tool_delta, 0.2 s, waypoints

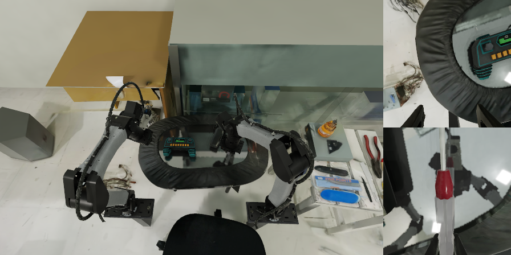R 165 922 448, -1 100 0, 91 1 -41, 16. L -225 824 472, 11 94 32, 94 1 -33, 59. Camera 977, -1 84 54, 100 2 0

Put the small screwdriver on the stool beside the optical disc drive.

R502565436507508493484 L500500500500500500501
